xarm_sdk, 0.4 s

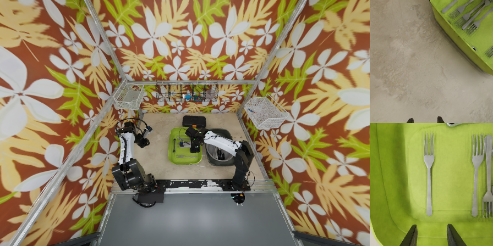R 228 7 123, 0 22 -97, 100 -2 -1, 34. L 271 354 174, 28 -25 -93, -65 -76 1, 28. Camera -119 64 893, 63 0 -78, -1 -100 0
right.set_servo_cartesian([228.3, 7.4, 122.8, -179.5, -12.9, 88.5])
right.set_gripper_position(313)
left.set_servo_cartesian([271.0, 354.3, 174.0, 179.4, -21.7, -40.4])
left.set_gripper_position(256)

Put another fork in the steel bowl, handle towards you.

right.set_servo_cartesian([226.3, 18.7, 100.3, -179.5, -12.9, 88.5])
left.set_servo_cartesian([270.9, 354.4, 174.2, 179.3, -22.0, -40.3])
left.set_gripper_position(248)
